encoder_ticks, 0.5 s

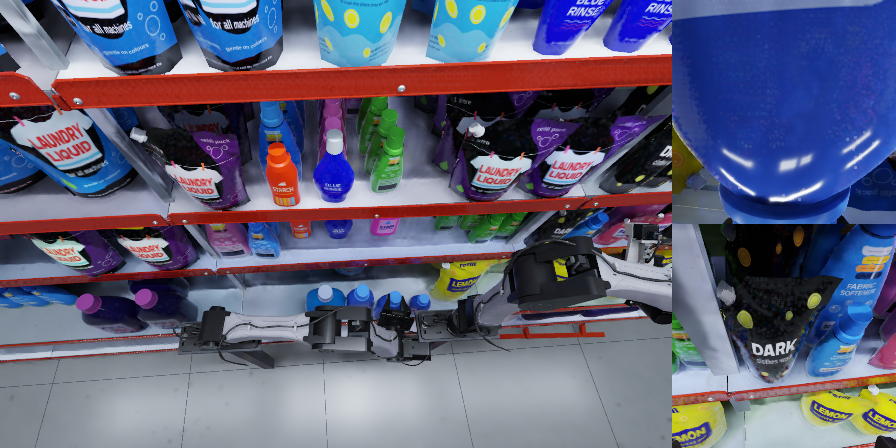R joints -98 88 77 -76 -55 -93, 101 -598 228, 81 -14 -57, -11 -99 8, 92. L joints -95 171 111 -15 -70 108, 116 -187 -148, 93 -18 -33, 21 98 5, 40. Camera -164 21 941, 46 -3 -89, -5 -100 0
929,3047,2920,1180,1427,990,92,967,3998,3309,1874,1250,3274,40

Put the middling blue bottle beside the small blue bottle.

929,3047,2920,1180,1427,990,92,980,4048,3355,1898,1259,3287,0
